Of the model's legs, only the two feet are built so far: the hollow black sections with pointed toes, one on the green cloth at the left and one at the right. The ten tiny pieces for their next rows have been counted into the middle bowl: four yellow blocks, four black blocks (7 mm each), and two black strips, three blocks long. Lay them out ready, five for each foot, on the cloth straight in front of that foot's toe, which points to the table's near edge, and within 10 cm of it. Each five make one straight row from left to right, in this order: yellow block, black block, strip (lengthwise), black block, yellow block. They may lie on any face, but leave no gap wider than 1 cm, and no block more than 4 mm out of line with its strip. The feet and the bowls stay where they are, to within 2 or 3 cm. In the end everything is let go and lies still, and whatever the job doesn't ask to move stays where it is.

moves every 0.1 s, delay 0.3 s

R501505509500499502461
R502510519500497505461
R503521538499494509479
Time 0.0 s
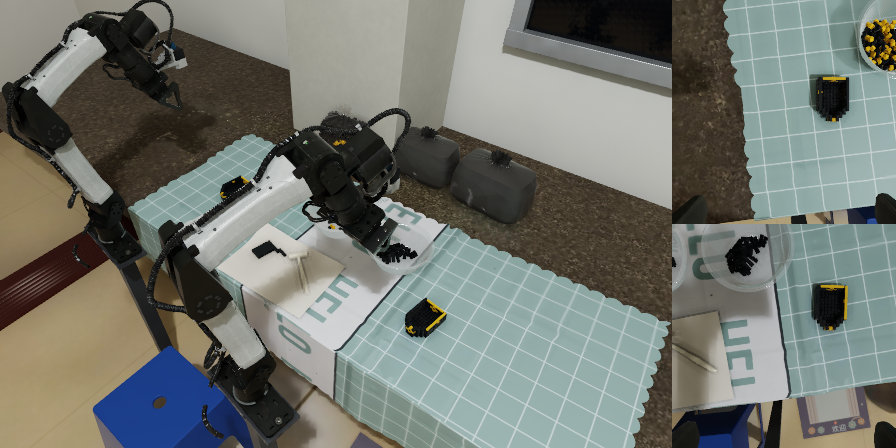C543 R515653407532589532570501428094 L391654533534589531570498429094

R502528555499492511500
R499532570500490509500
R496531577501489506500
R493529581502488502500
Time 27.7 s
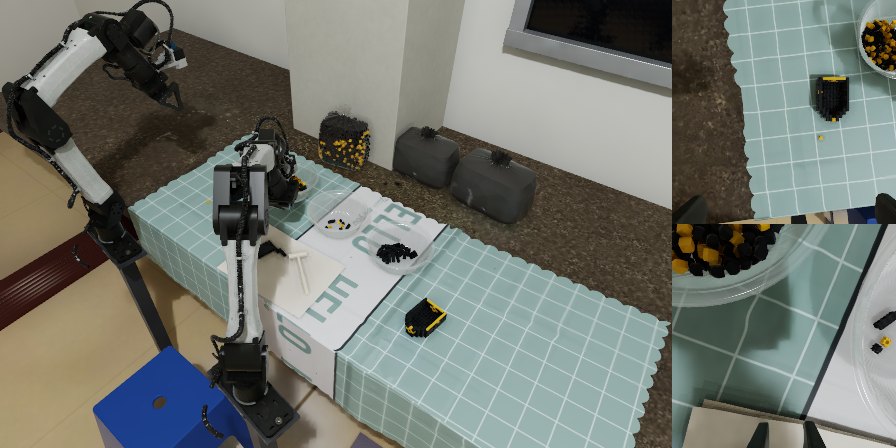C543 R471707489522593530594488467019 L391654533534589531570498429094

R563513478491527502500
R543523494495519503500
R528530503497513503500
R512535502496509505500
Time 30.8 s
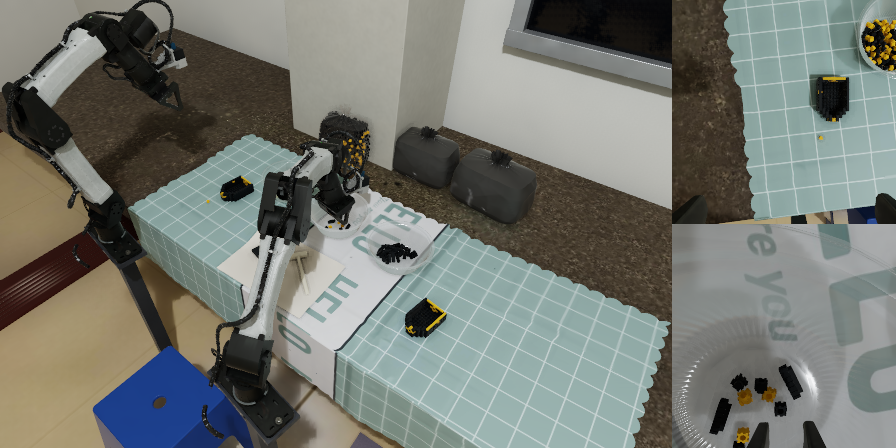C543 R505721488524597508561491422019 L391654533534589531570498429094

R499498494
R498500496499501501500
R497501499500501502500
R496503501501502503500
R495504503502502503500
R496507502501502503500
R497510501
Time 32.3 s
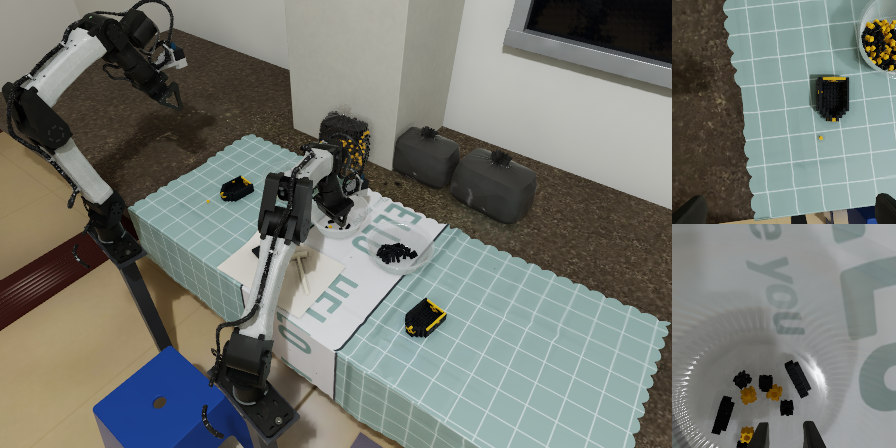C543 R504723488521597508561493421019 L391654533534589531570498429094

R498518496496500501500
R498520496496500501500
R498520495495500502500
R498519496496500501500
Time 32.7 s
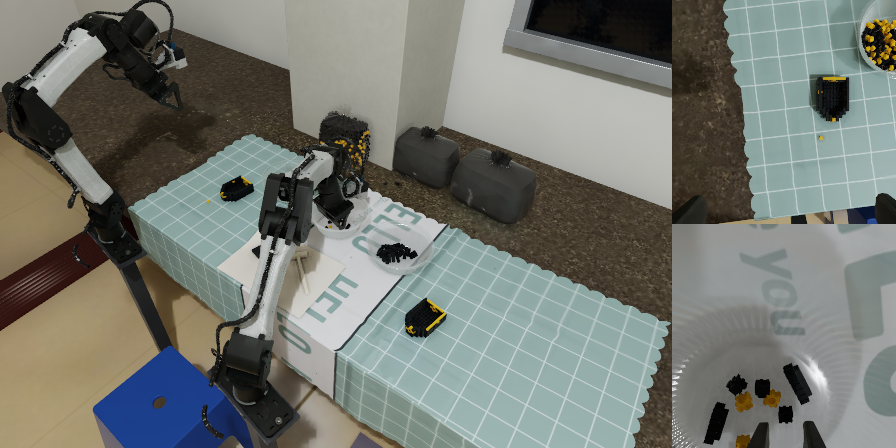C543 R503725487520598506561492421019 L391654533534589531570498429094

R498518497496500501500
R498521496496500501500
R498523495495500502500
R500500500500500500500
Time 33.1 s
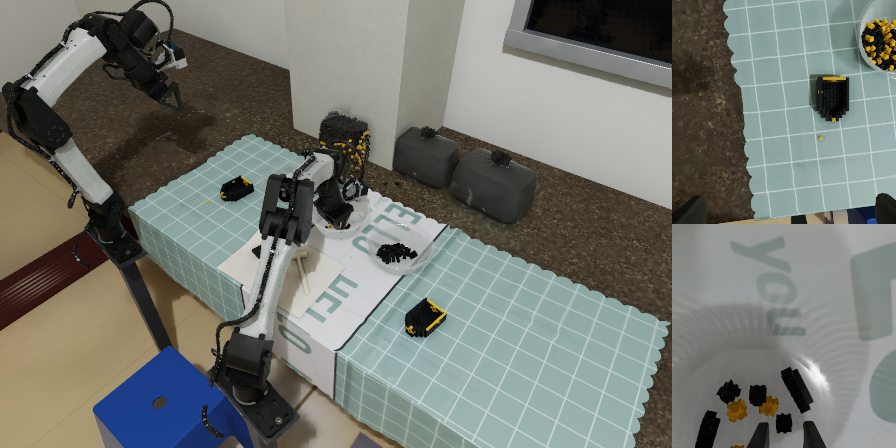C543 R503727487520598505561491421019 L391654533534589531570498429094

hold
R500500500
R500499500
R500498499
R499497499
R499497499
R501495502501500499500
R503492504502501498500
R503492504502501498500
R503492504502501498500
R503493504
R503493504
R502493503
R502494503
R502494502
R502494502
R502494502
R502494502
R502494502
R502494502
R502494502
R502494503
R502495503
R501494503
R501496502
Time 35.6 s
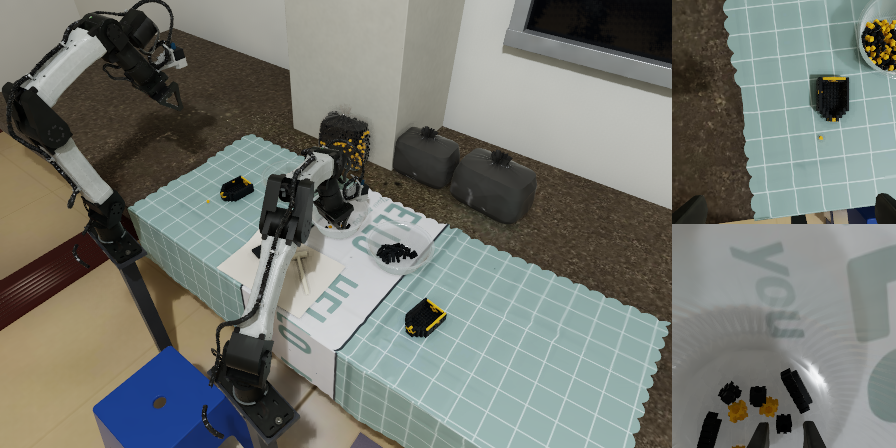C543 R503727487521598505560491420019 L391654533534589531570498429094

R501496502
R501496501
R501496502
R501496502
R501496502
R501496502
R501496501
R501496501
R500498500
R499499499500500500500
R499501498499500500500
R498504497
R499506497498500501500
R499509497
R498511496497500501500
R498513496496500501500
R498516495496500501500
R498518495495500501500
R497521494494500502500
R497524493494500502500
R496526491493500502500
R496526490493500502500
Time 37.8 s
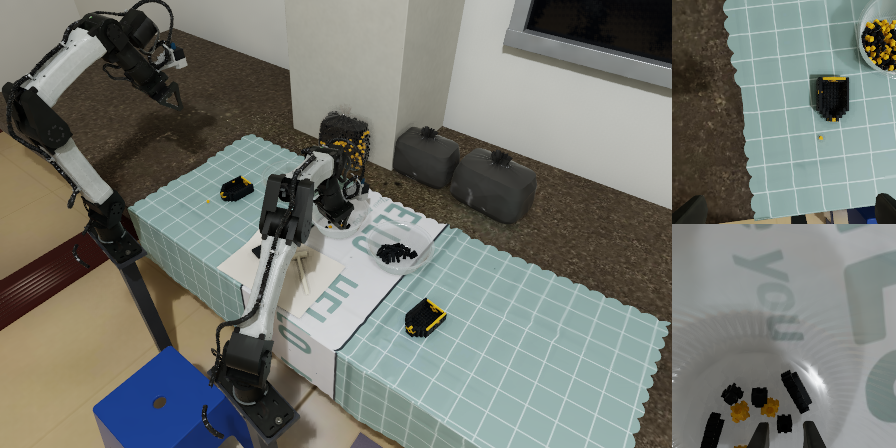C543 R504726488521598505559492420019 L391654533534589531570498429094

R496529489492500503500
R496531488492499503500
R495533488491499503500
R500500500500500500500
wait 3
R500501499500500500482
R500501499500500500482
R500502499499500500494
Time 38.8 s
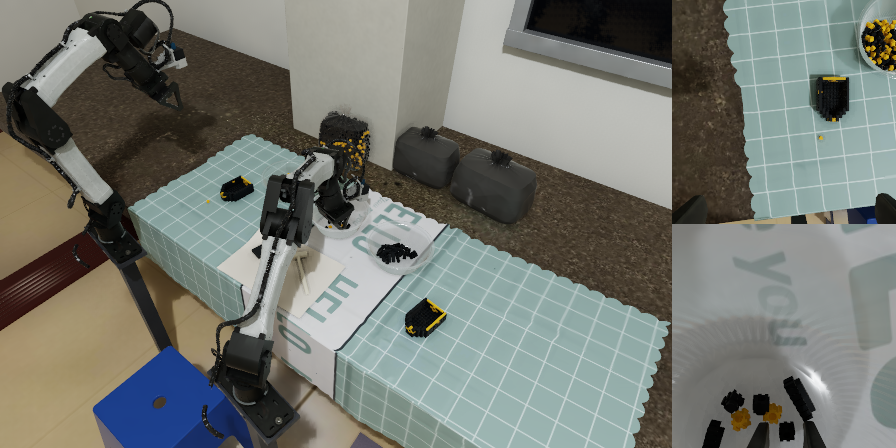C543 R504727488521598505559491420019 L391654533534589531570498429094

R500502498499500500495
R500502499499500500495
hold
hold
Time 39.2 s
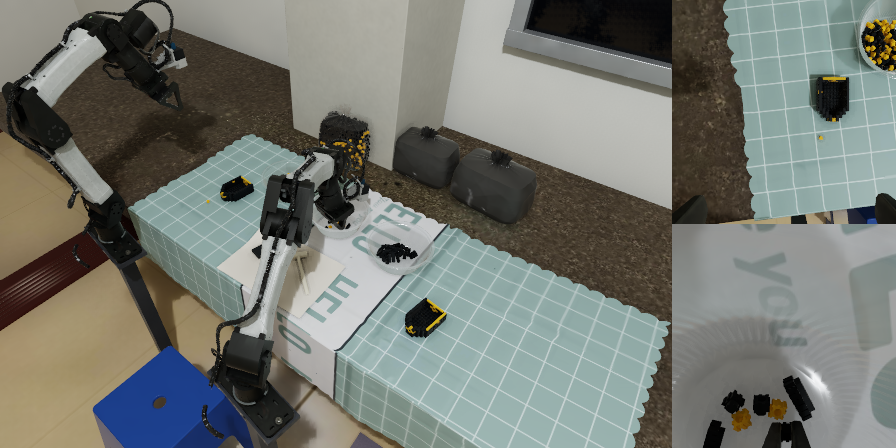C543 R504727488521598505559492420006 L391654533534589531570498429094

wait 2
R500502499
R499502498
R499503498
R499503498
R499503498
R499503498
R499503498
R499503498
R499503498
R499504497
R499504497
R499504497
R499504497
R499504497
R499504497
R499504497
R499504497
R499504497
R499504498
R499504498
R499504498
R500494500501500500506
R500483502504500499500
R501462505508498497500
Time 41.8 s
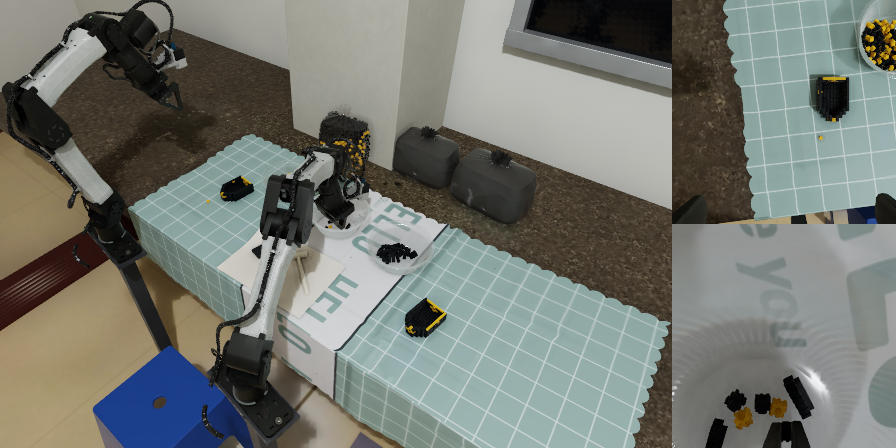C543 R504726488522597506559492420006 L391654533534589531570498429094

R502440508513496495500
R501423504516490493500
R501413501517485491500
R490425498514481491500
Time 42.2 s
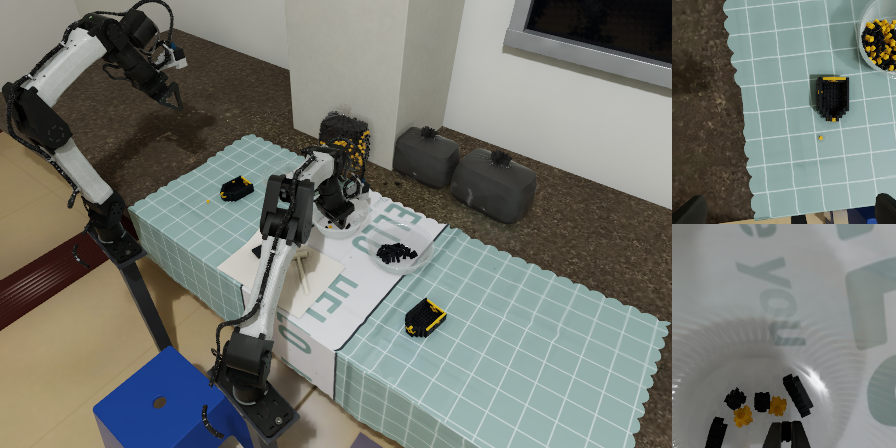C543 R504725488522597506559492420006 L391654533534589531570498429094

R480442500512480491500
R456468501507473492500
R436484505505467492500
R419493510505459492500
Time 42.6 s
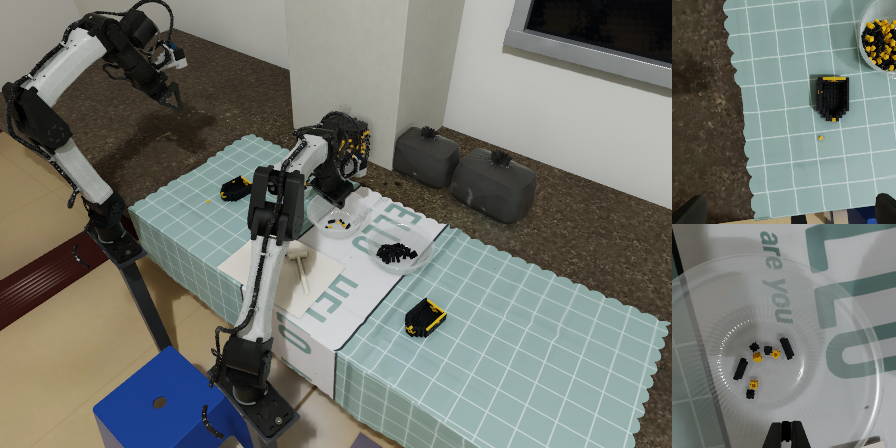C543 R503703486526594520566497425006 L391654533534589531570498429094

R416494514507455492500
R420495517509452494500
R423496519509451496500
R423500522508450500500
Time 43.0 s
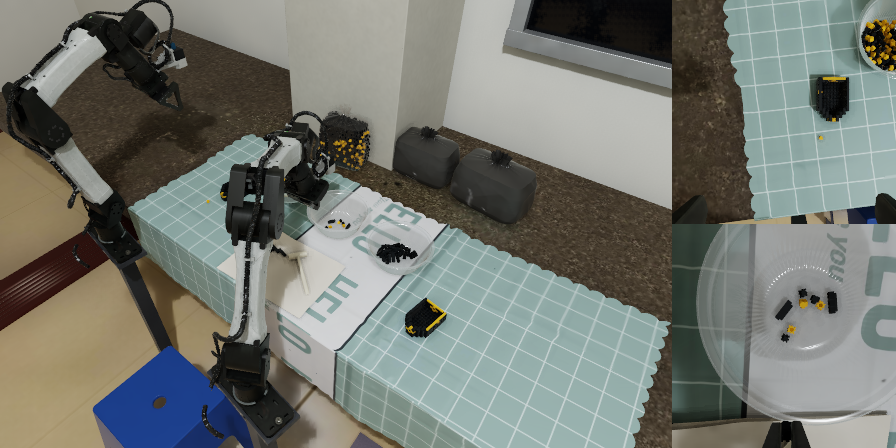C543 R484703483524594524586492449006 L391654533534589531570498429094

R420503523507449502500
R419508525504450504500
R418518524500450506500
R420526526497454507500
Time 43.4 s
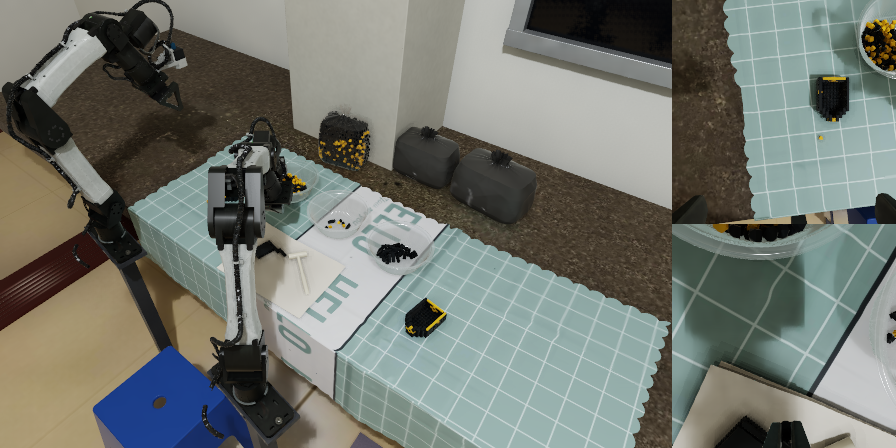C543 R461707485514594533599488492006 L391654533534589531570498429094

R423527523494458507500
R430517531500467507500
R434509541507474508500
R442504543511479508500
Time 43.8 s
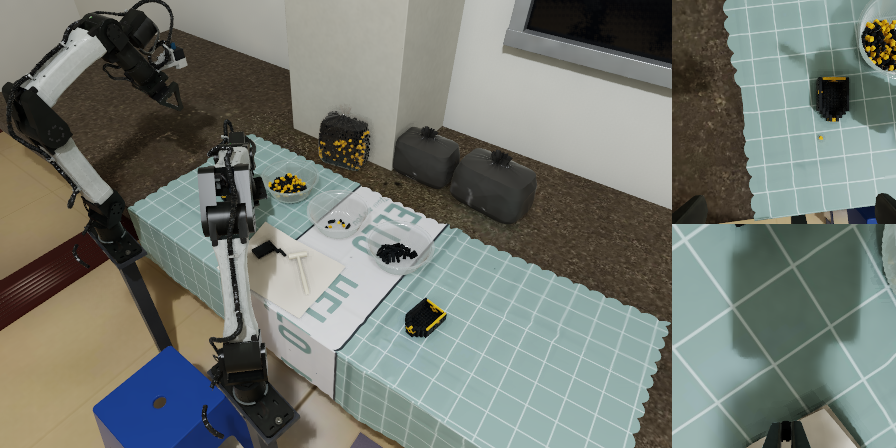C543 R439713493496595532593492535006 L391654533534589531570498429094

R447502543513482509500
R452504535512483508500
R455506529511484508500
R462509520509485508500
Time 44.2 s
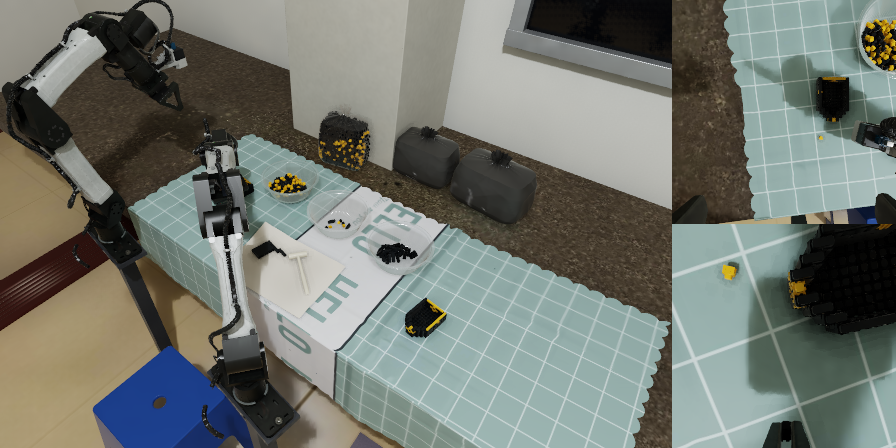C543 R422718507485592535584493554006 L391654533534589531570498429094

R468511515507486507500
R475505511506489506500
R479499511507491506500
R481494509507492506500
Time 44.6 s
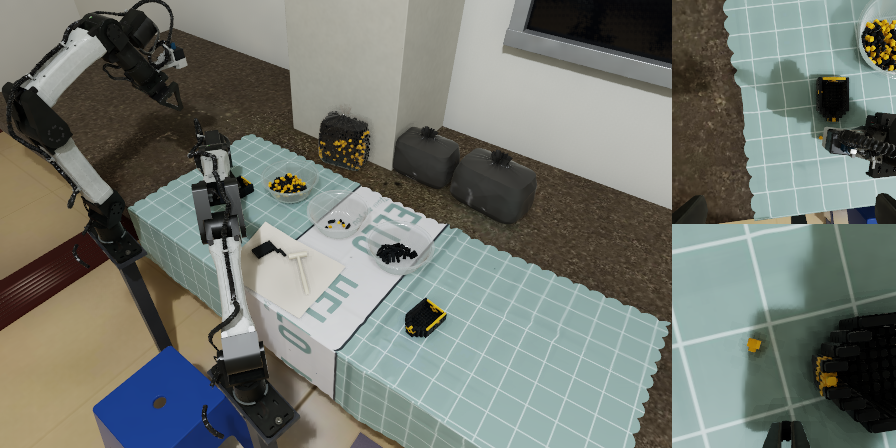C543 R413722514478590538579493561006 L391654533534589531570498429094

R481493509507493506500
R482494507506493505500
R483495506505493505500
R484495505505493505500
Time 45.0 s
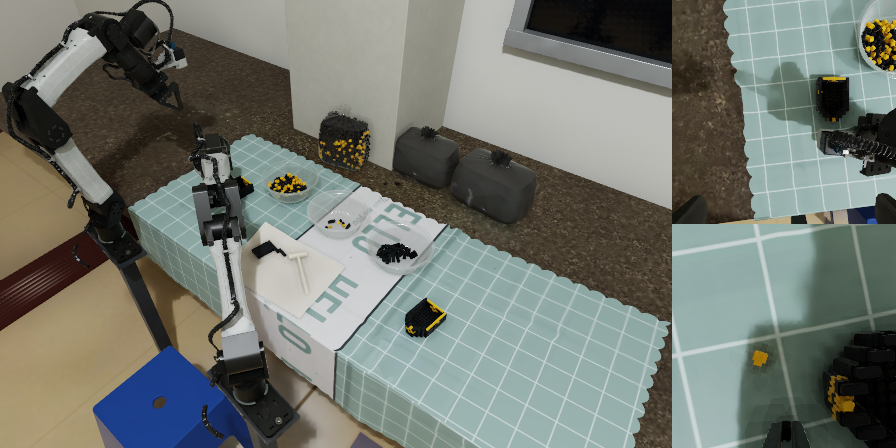C543 R412724515476589538577493564006 L391654533534589531570498429094

R484495505505494504500
R484495505504494504500
R484495505504494504500
R484495505504494504500
R484497504504494504500
R485498503503494504500
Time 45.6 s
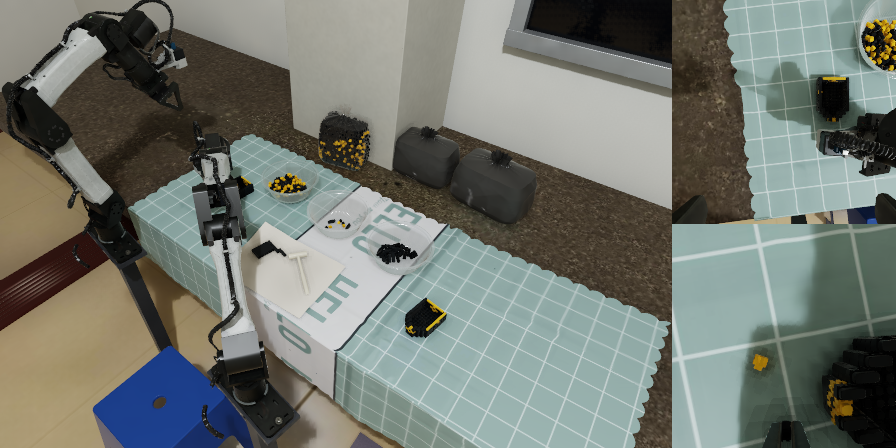C543 R412724515476589539577493564006 L391654533534589531570498429094

R485498503503494504500
R484498503503494504500
R484498503503494504500
R485498503503494504500
R485498503503494504500
R484498503503494504500
R484498503503494504500
R484498503503494504500
R484498503503494504500
R485498503503494504500
R486498503503494504500
R489498504503496503500
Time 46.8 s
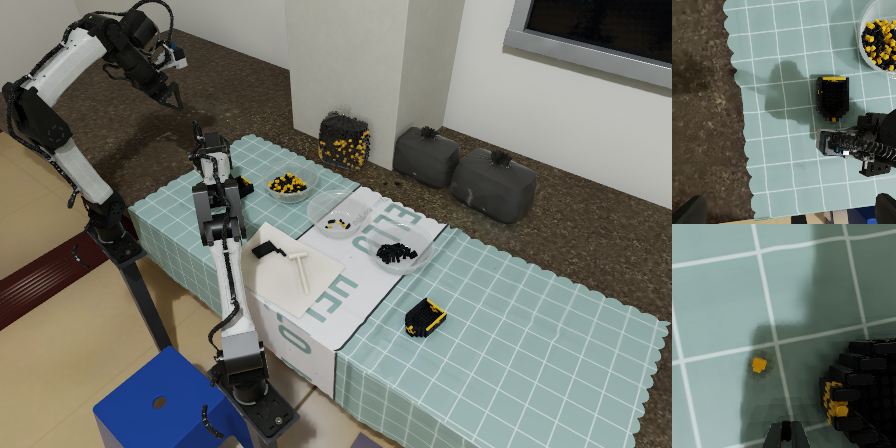C543 R411723516475588540576493564006 L391654533534589531570498429094

R492498505504497502500
R493498505504497502500
R493498505503497502500
R494499503503498502500
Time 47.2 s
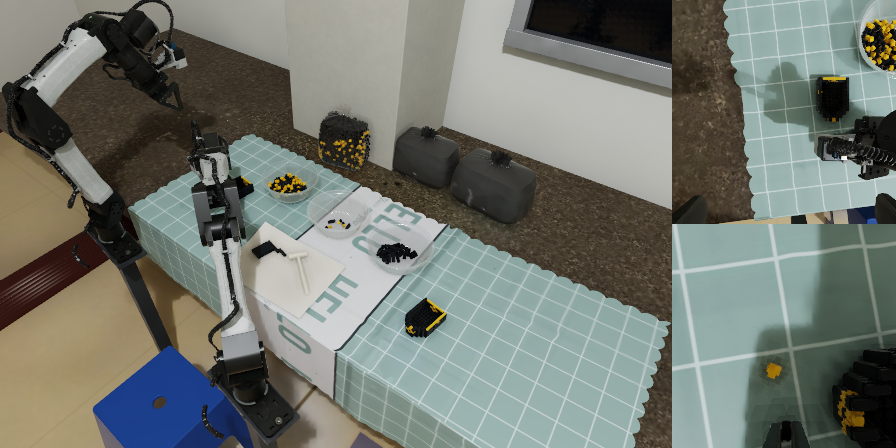C543 R409723515473588539575494566006 L391654533534589531570498429094

R494499503502498502500
R494499502502498502500
R494500502502498502500
R494500502502498501500
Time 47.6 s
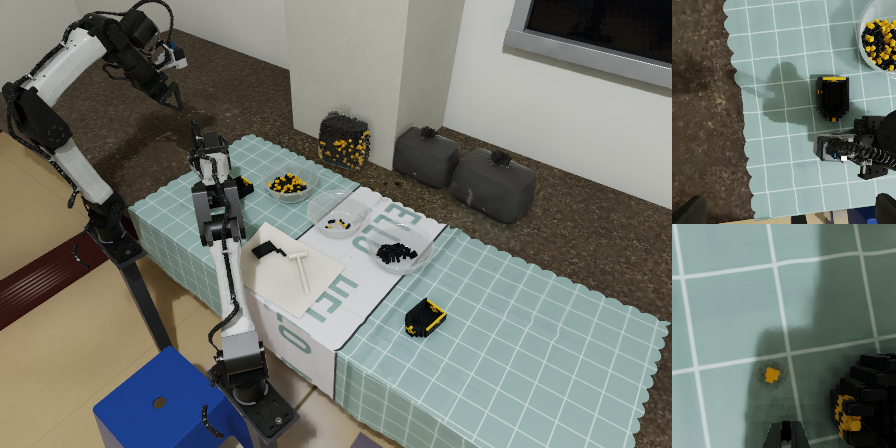C543 R409723516472587540574493567006 L391654533534589531570498429094

R491500503502497504500
R489500504503496506500
R486501506503495508500
R488502506503495507500
R491507504502496505500
R495508503501497503500
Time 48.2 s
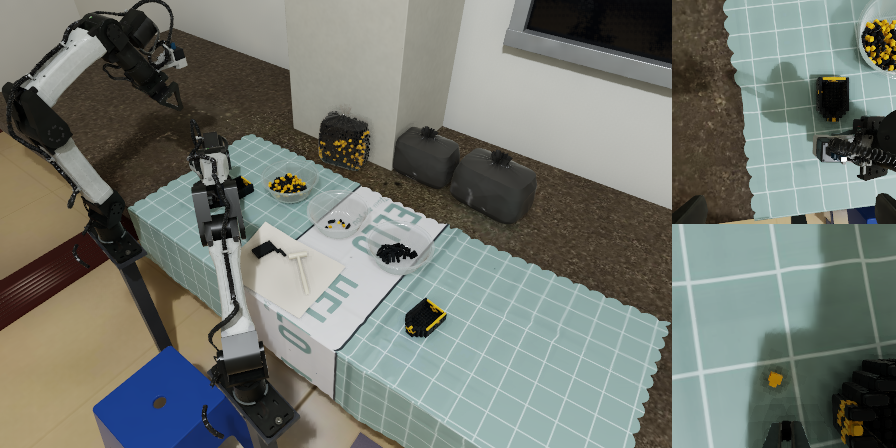C543 R408722516470586540574494567006 L391654533534589531570498429094

R496506503502498502500
R498508502501499501500
R499510501500499501500
R500512499
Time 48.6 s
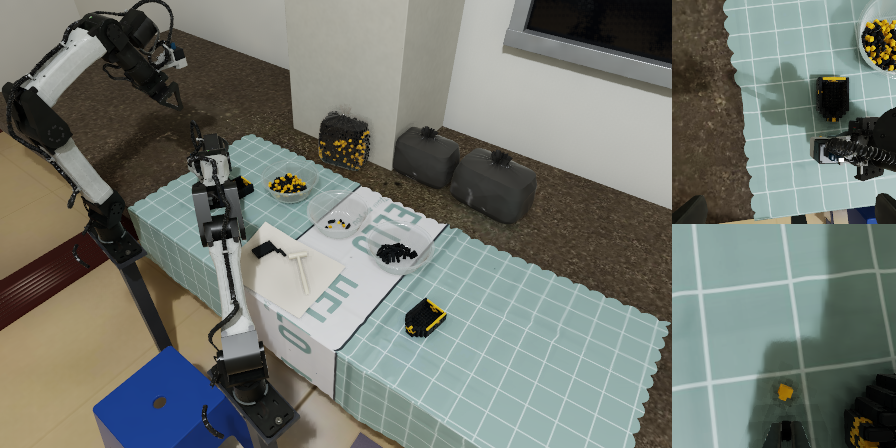C543 R406724516466585539572497569006 L391654533534589531570498429094

R500515498498499500500
R501516497497500500500
R500515497
R500513498
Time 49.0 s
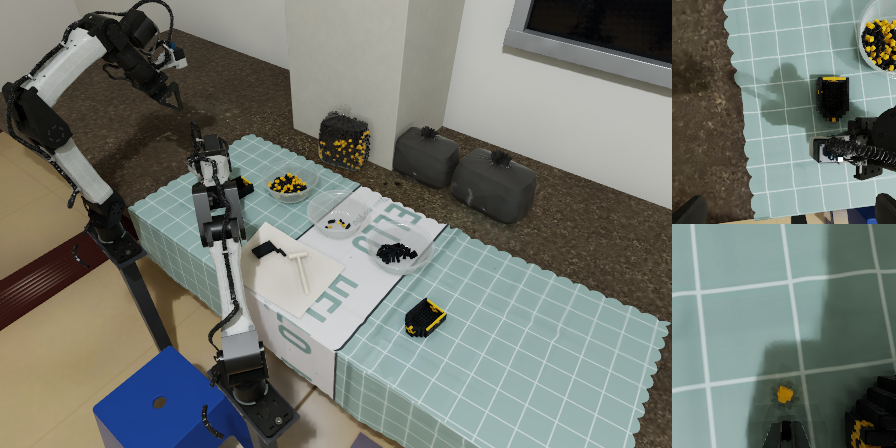C543 R406724517466585540572497569006 L391654533534589531570498429094

R501510498
R501512498498500500500
R501515497
R501517496497500500500
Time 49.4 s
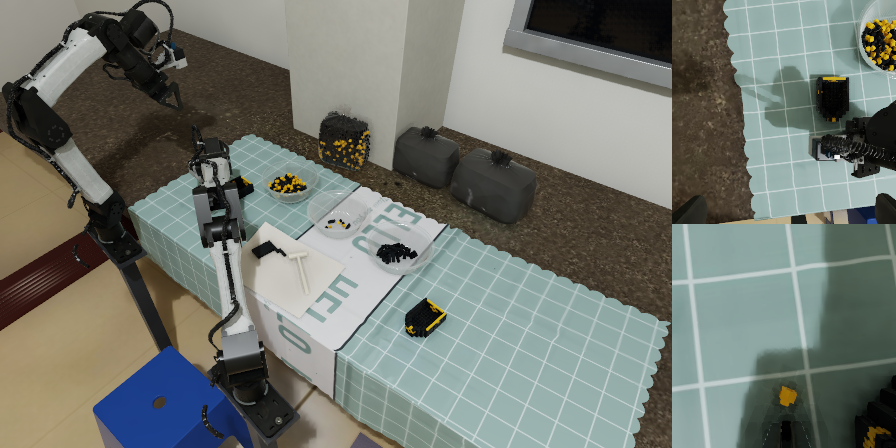C543 R406727516466586538572498569006 L391654533534589531570498429094

R501520496497500500500
R501522495496500500500
R501525495496500499500
R502527494495500499500
R500500500500500500500
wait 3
R499501502501500501500
R498501503
R498501503
R498500503
R499500503
R499501502
R499500502
hold
hold
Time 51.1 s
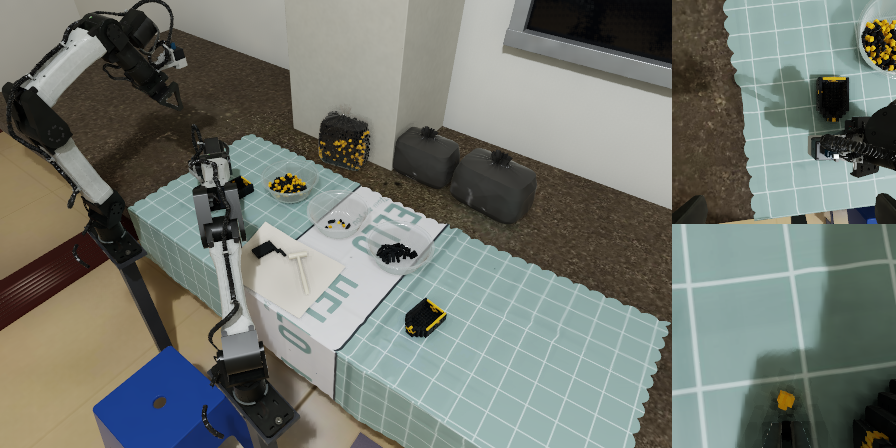C543 R406727517466586539572497569006 L391654533534589531570498429094

hold
hold
hold
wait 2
R500500500500500500514
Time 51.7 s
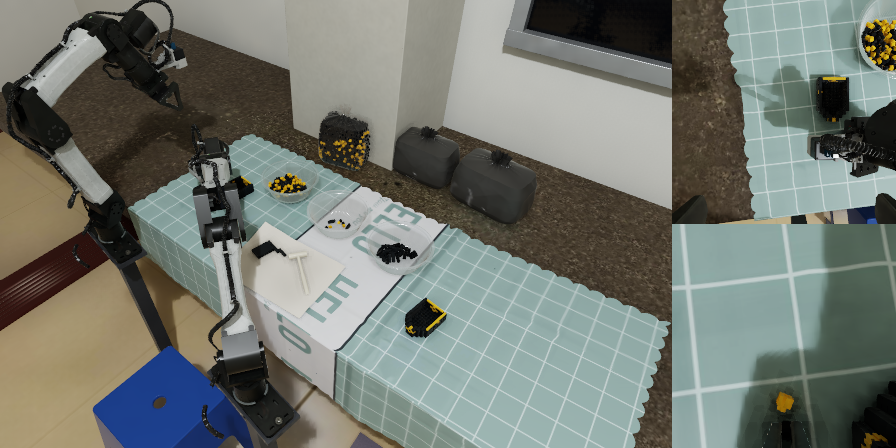C543 R406727517466586539572497569006 L391654533534589531570498429094

R501501499500500500509
R500491501501500500505
R500482502503500501500
R503466502506500501493
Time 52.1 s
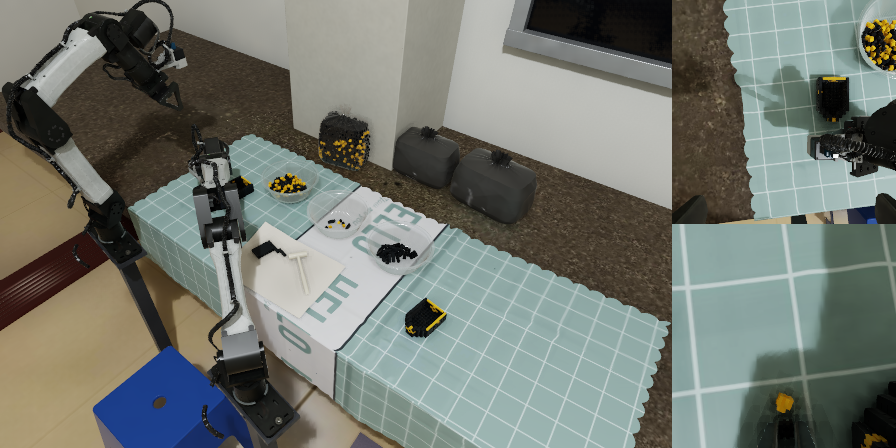C543 R406727517466586539572497569013 L391654533534589531570498429094

R506453502508500502495
R523443498510500500495
R536432497513500499500
R558433492513500496500
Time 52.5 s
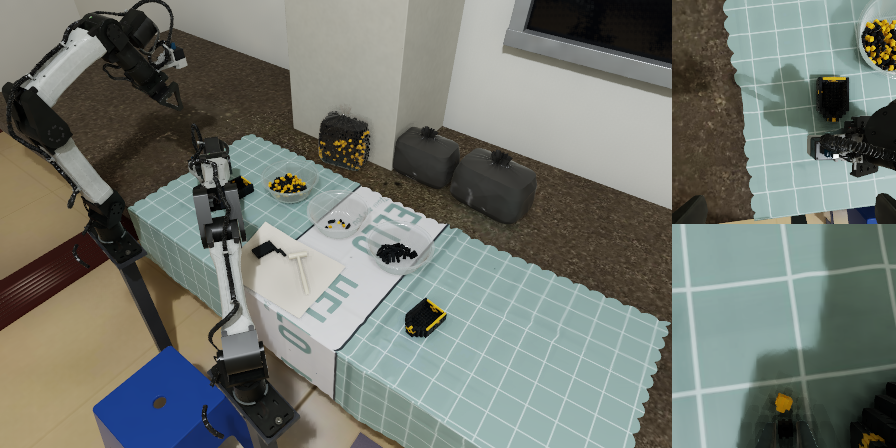C543 R406727517466586539572497569010 L391654533534589531570498429094

R576439491513501493500
R588450486510500490500
R589458482508499487500
R588464479506497484500
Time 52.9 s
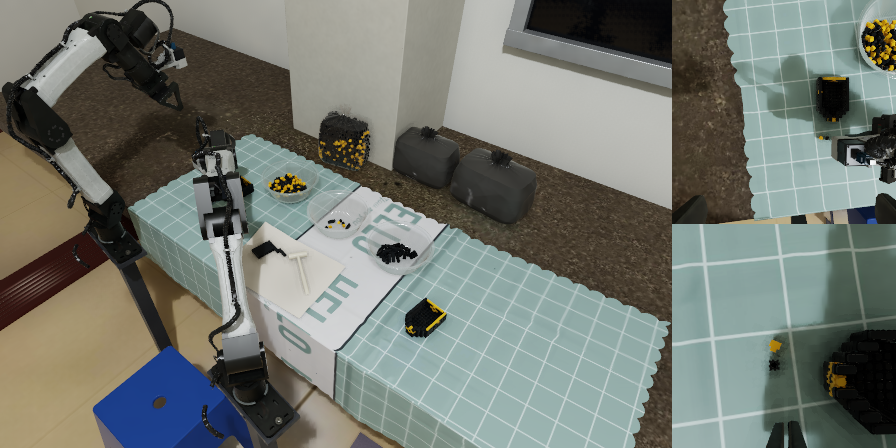C543 R416716512468585541572494569003 L391654533534589531570498429094

R588468475503497482500
R590471473500496480500
R593475471497497479500
R595478470494497478500
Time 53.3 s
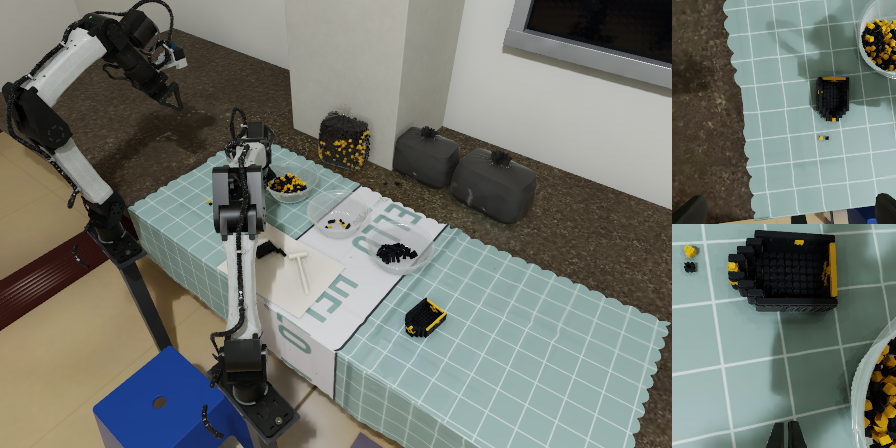C543 R443708508477586546572484567003 L391654533534589531570498429094

R595475472493497478500
R593474475493497478500
R592484474490497479500
R578507476488499486500
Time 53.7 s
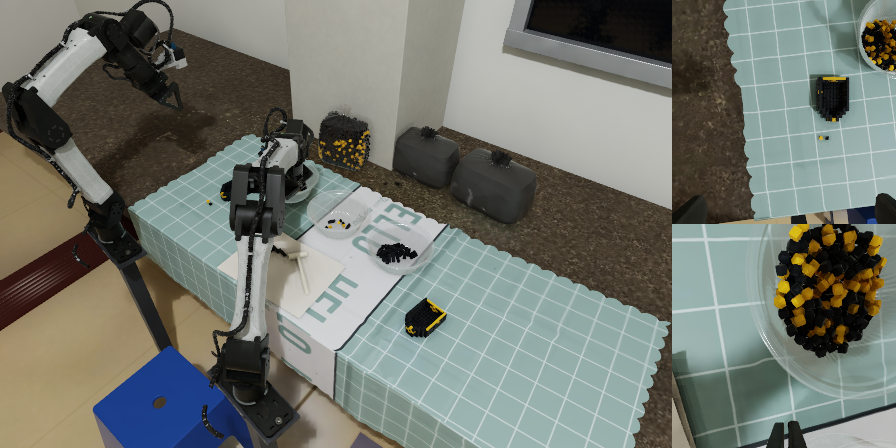C543 R472704502492590543569474568003 L391654533534589531570498429094

R565521480487500492500
R540536483486498499500
R521542488487496502500
R503546485486494505500
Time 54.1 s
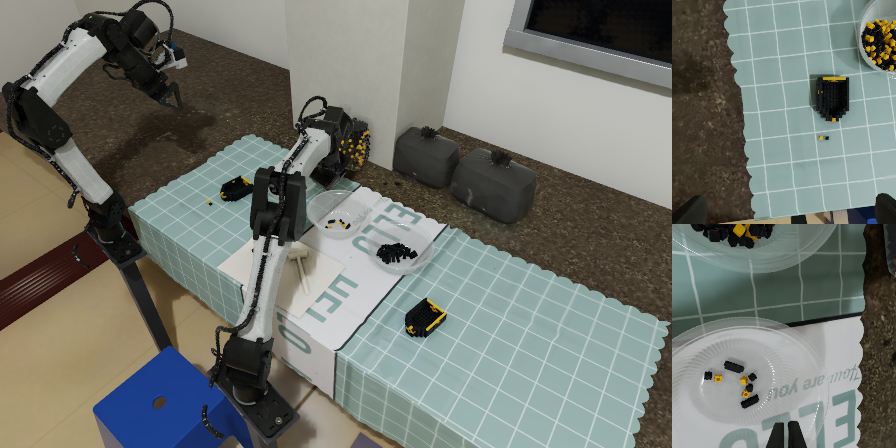C543 R500697500508591542564463567003 L391654533534589531570498429094

R492546482486493507500
R490536481488493507500
R489528482489494507500
R492518484492496506500
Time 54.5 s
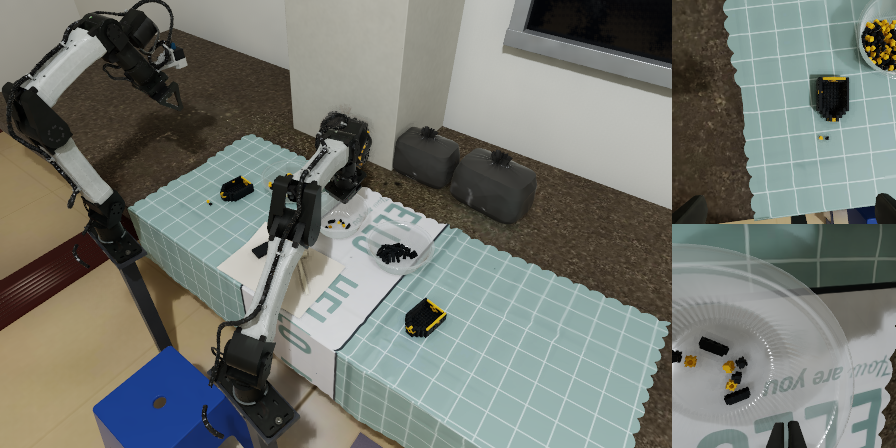C543 R508711499506595531563472573003 L391654533534589531570498429094

R494512486493497505500
R496504488495498503500
R498501490496498502500
R499501490497499502500
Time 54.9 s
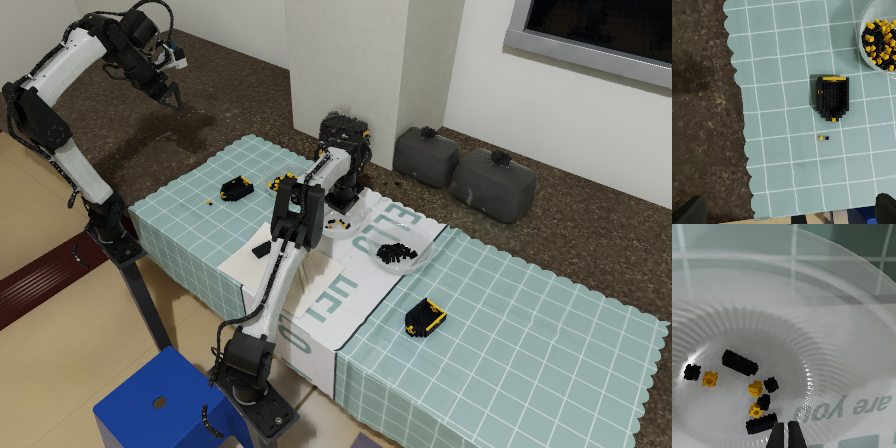C543 R505719497500597524561481577003 L391654533534589531570498429094

R499500491497499502500
R499501491497499502500
R499501491497499502500
R499501491497499502500
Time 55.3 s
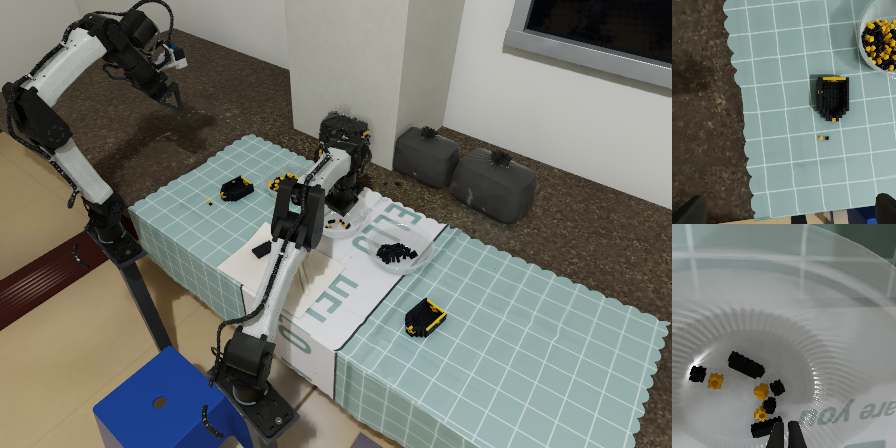C543 R505720496499597524560482578003 L391654533534589531570498429094

R499501491497499502500
R499501490497499502500
R499501490497499502500
R500501491497500501500
R500501491497500501500
R500501490497500501500
R500501491497500501500
R500501491497500501500
R500501491497500501500
R500501491497500501500
R500501491497500501500
R500501491497500501500
R500500492
R501498495
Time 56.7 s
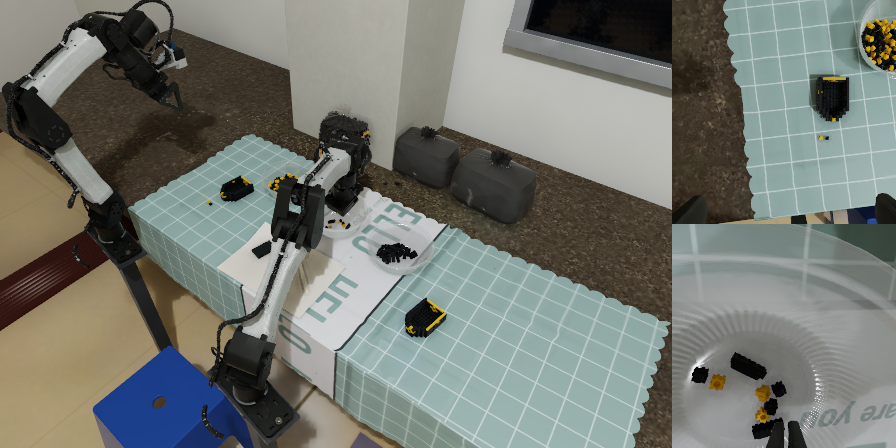C543 R504720496498597523560482578003 L391654533534589531570498429094

R501495498
R501494500
R501494500
R501494500
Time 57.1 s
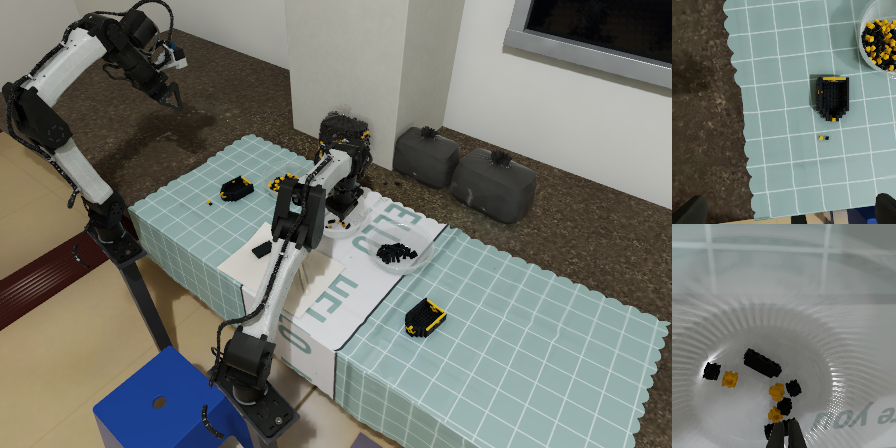C543 R504722494497598520560486579003 L391654533534589531570498429094

R501494501
R499496499500500501500
R497497498500499502500
R495499497499498502500
R494500497499498503500
R493502496498498503500
R492504496498498504500
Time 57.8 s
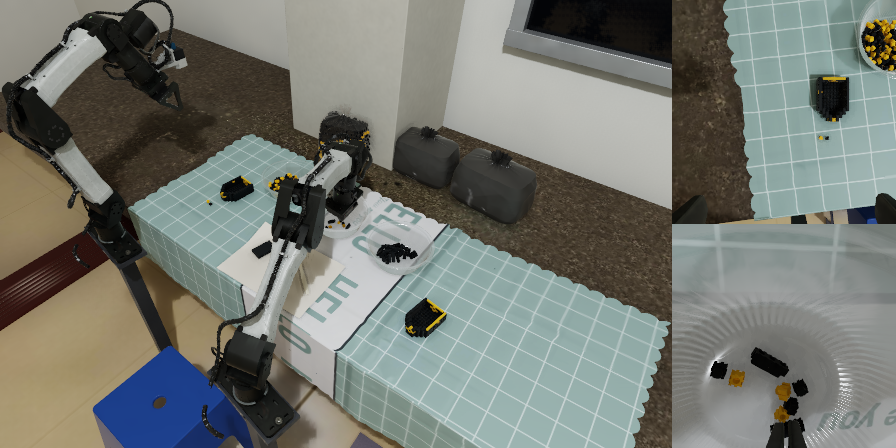C543 R504722493496598519559487579003 L391654533534589531570498429094

R492505495498498504500
R493505496498498504500
R494508496498499503500
R496509497498499502500
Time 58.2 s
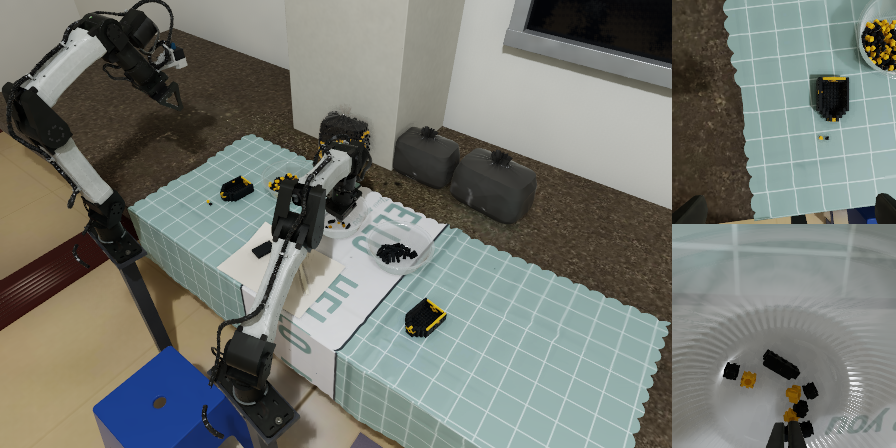C543 R502722492493598518558489580003 L391654533534589531570498429094

R496511498498500502500
R498510500
R498512500
R498514500498500501500
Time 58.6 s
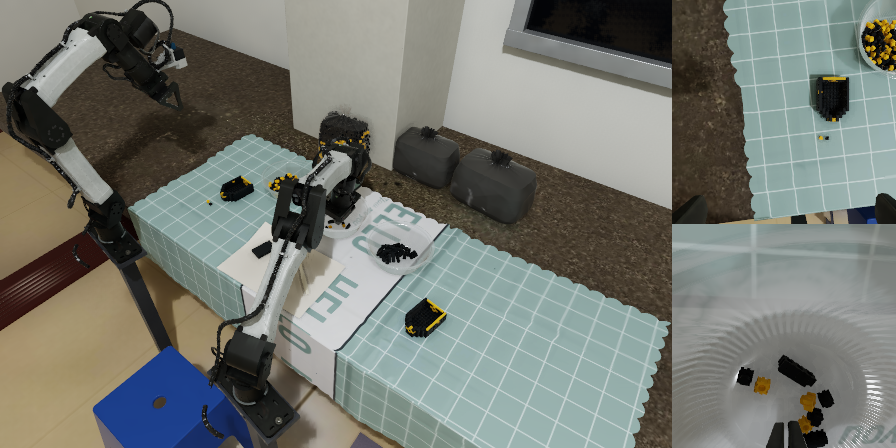C543 R501723491491598516558492581003 L391654533534589531570498429094

R499515501
R500514503499500501500
R500515503
R500515503499500501500
